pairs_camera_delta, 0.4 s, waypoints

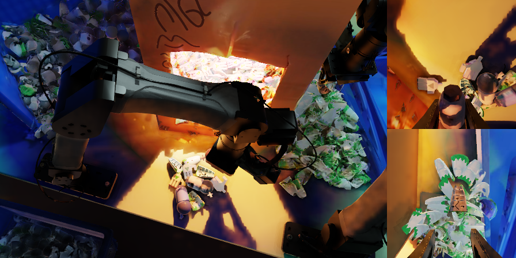R 337 -119 694, -3 32 95, 100 -2 4, 45. L 72 77 677, -5 43 90, -53 75 -39, 31. Camera 717, 0 -43 -90

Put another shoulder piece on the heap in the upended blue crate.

R: position x=+1 y=-5 z=-2 rotation rx=+0.3 ry=+0.1 rz=-0.1 grip=+1 | L: position x=+5 y=-6 z=-13 rotation rx=+0.3 ry=+2.2 rz=-0.5 grip=-5
